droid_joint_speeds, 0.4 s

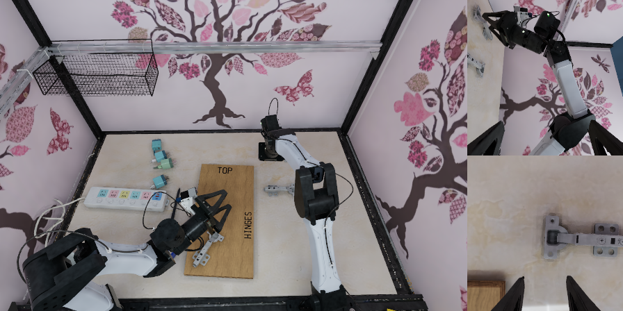R joints 12 135 116 -46 6 15, 550 -203 61, 44 -2 -90, -6 -100 -1, 45. L joints -54 89 26 71 -5 -93, 258 -27 212, 65 -75 12, -4 13 99, 90. Camera -118 -52 883, 63 0 -77, -2 -100 -1

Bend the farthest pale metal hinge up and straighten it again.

[0.01, 0.18, 0.00, 0.17, 0.03, 0.08, 0.51, 0.00, 0.00, 0.00, 0.00, 0.00, 0.00, 0.04]
